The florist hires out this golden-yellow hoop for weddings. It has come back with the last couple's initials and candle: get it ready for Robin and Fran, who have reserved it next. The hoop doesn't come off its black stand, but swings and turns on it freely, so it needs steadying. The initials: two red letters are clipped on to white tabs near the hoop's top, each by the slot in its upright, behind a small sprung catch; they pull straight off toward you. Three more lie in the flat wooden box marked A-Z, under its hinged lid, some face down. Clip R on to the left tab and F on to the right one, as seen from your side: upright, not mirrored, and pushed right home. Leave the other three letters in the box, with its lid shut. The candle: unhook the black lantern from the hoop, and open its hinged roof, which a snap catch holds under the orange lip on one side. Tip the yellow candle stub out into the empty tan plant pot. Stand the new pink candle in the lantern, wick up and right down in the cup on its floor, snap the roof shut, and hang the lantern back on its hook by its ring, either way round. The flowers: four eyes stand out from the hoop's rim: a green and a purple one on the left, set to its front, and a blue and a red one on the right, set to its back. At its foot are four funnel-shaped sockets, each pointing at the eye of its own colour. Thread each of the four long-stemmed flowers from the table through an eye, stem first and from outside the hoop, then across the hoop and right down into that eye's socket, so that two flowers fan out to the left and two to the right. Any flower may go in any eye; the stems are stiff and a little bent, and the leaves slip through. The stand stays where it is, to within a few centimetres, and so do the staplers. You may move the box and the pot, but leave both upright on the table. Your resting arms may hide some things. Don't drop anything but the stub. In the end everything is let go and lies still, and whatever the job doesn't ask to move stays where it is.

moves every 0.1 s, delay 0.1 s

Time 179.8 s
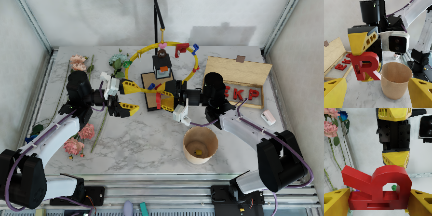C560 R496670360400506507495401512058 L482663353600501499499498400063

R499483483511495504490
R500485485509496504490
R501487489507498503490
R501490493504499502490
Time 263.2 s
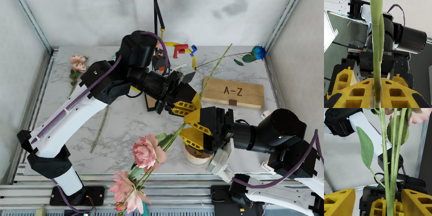C560 R510616305401490513511401510048 L522616314586516451525404514004

R495486499502501505500
R500487500502502505500
R504487500502502506500
R505487500502502506500
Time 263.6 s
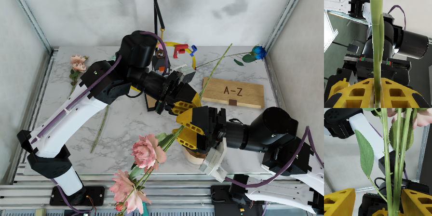C560 R506616305401491512511401510048 L522616314586516451525404514004

R505487500502501506500
R505488500502501505500
R504490499502501504500
R504493500501501503500
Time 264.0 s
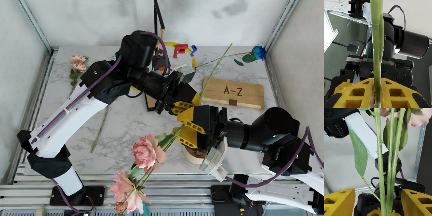C560 R507614305402488513513401509048 L522616314586516451525404514004

R503495499
R503497499
hold
hold
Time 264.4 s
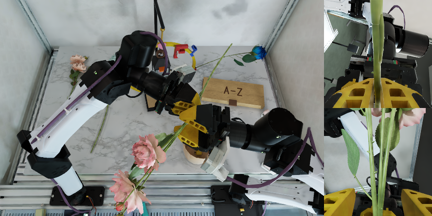C560 R507612305402485514516402508048 L522616314586516451525404514004

hold
hold
R500501500500500500460
R500501500500500500460
R499501500500500499475
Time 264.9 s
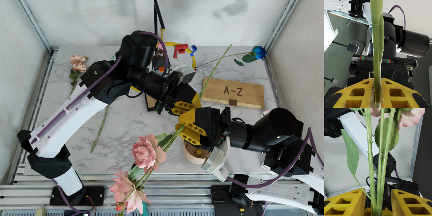C560 R508612305402485514516402508020 L522617314586516451526404515004

R500500500500500500488
R500500500500500500489
R500500500500500500489
R499501500
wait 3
L500500500501500500536
L500500500501500500536
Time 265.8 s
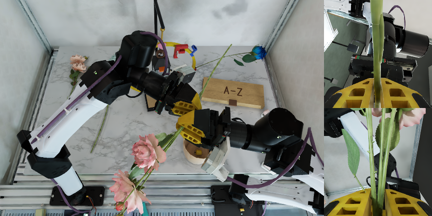C560 R508612305402485514516402508013 L522617314586516451526405515010

L500499500501500500524
L500498500
L501498500
hold
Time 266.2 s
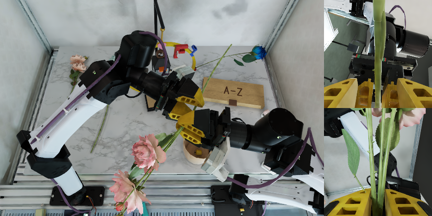C560 R508612305402485514516402508013 L521616314586516452527405515040

L502501501
L502501501
L488504511504499500500
L475508522507497502500
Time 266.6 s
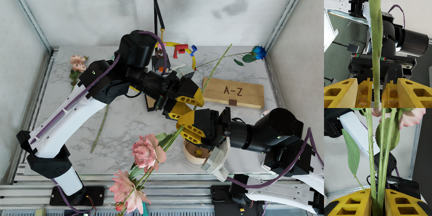C560 R508612305402485514516402508013 L521616314586516452526404514040

L468511538516487502500
L467515545524480502500
L471528541531475506500
L470533535536472508500
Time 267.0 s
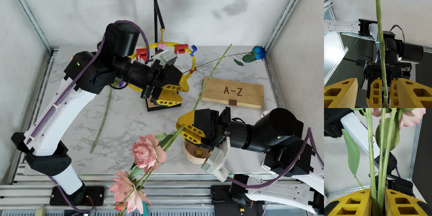C560 R508612305402485514516402508013 L513619328592524469526403502040

R509486511488497507490 L469536534540471510506
R518470523476495514490 L470535540543470510506
R528461541470500519490 L473534550546470511505
R531459544469501520490 L475534555547470512500
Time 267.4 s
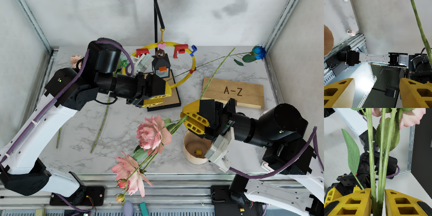C560 R512608313405480522524404517013 L503633335591541505541412478045

R534461546470503520490 L475531557548470514500
R537462548470504521490 L474526556548471514500
R540466548471505522490 L473518554548471514505
R541469548471505523490 L470513553548470514505
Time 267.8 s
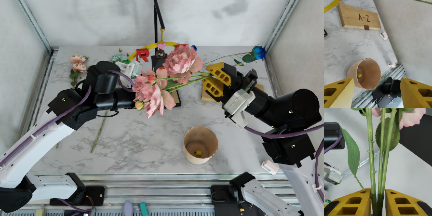C560 R524599333415469543547419535013 L494651348575548544565435460048

R542472549472504525490 L468508550547468513505
R544474550472504526490 L465503546547467513500
R547477551473504528490 L463497541545465512500
R549478550474504530490 L461491537545464510500
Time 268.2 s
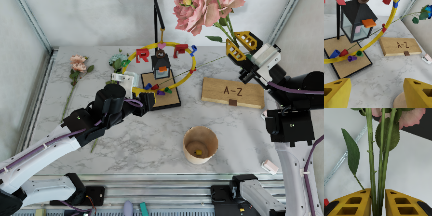C560 R540591352430464562569443545013 L486665360550538577586470459053

R551479550476503531490 L460490530542465509500
R554481551477504533490 L460493525539465508500
R558483554479504534490 L464495521534468508505
R559483552481505535490 L466496517531470508505
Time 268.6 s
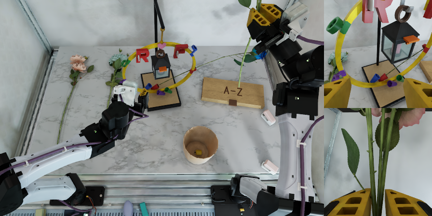C560 R556588372446464576584477549013 L477672370520513597598500480054

R561484552484505536490 L467490513529474506500
R562486553485505538490 L466487511528477506500
R564490554487505539490 L472502515521483509500
R565492555489505540490 L476520520514487513500
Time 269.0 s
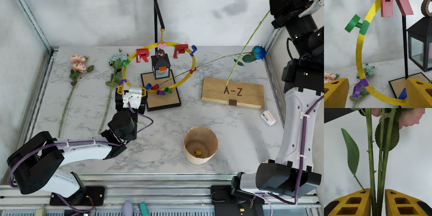C560 R574585390464462585589513544013 L472677377499492600598520503058

R565496555492505539490 L476510526510489507500
R565499555494505539490 L474492531509491501500
R559504554496505534490 L481477521510495495500
R552507553497505529490 L493475510510500494500
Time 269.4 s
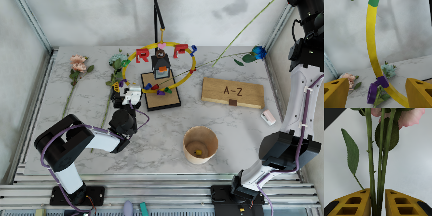C560 R590585407480461590581544537013 L465685385487487598593533517058

R533507545498503520490 L503489500506504497500
R518506538498502514490 L505496498504505498500
R504504531499501508490 L505496507503505498500
R495501528500499505490 L505496516502506499500
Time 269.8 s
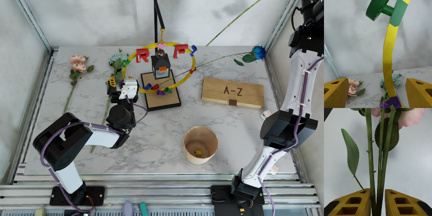C560 R602588423493459591571562533013 L461680389482482597593528522058

R494503520499499503490 L505495521502505499500
R499506514497499503490 L501496523501504498500
R505509509496500503490 L501499520500503498500
R505507507496501502490 L500501517500503498500
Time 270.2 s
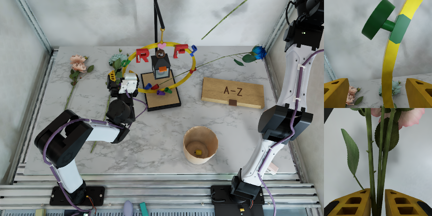C560 R600587428493457590570562536013 L461677394484479596594527522058

R505507507496500502490 L502503512499503499500
R505507507497500502490 L503504508499503499500
R504507506497500502490 L504505505499503499500
R504507505497500502490 L503505504499503498500
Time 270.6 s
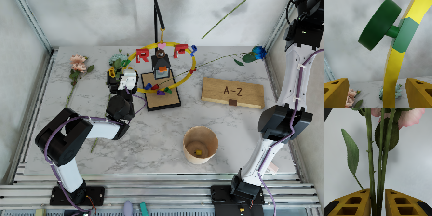C560 R600587429493457590569563535013 L461676397484479596594527522058

R503505504 L503505503499502498460
R502501501 L502505503499502498460
L502504503499502498462
R500497498 L500503502499501499481
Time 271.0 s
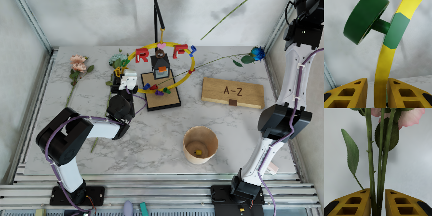C560 R601590430494460591568565533013 L462676397485479597594527520015

R500497498 L500501501500501499490
R499497498 L500501500500500500490
R499498499 L500501500500500500490
R499498498
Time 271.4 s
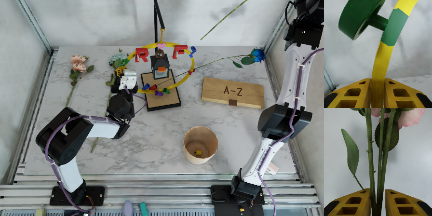C560 R600589430494460591568565533013 L462677398486480597595526519010

R500498498
R500498499
R500498499
R500498499
R500498499
R499498499
R499498499
R500498499
R500498499
R500498499
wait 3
R499505503499500500490
R499511507498500500490
R500516510497499501490
R501522514495499501490
R501529518493499502490
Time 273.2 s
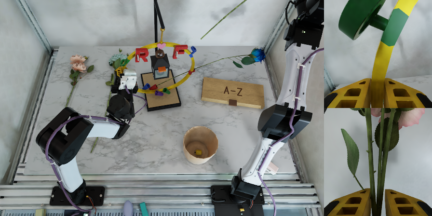C560 R600588430493459591568565534013 L462677398486480597595526519010

R501535522491499502490
R500539524491499502490
R498539524491498502490
R497534521492498502490
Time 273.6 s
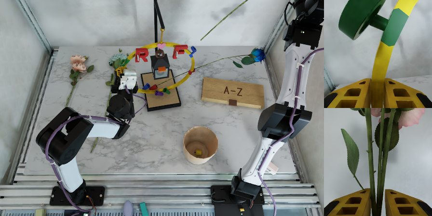C560 R601592432494461592568566533013 L462677398486480597595526519010

R495529518493498502490
R494527516493498502490
R493527516493498502490
R494529517493498502490
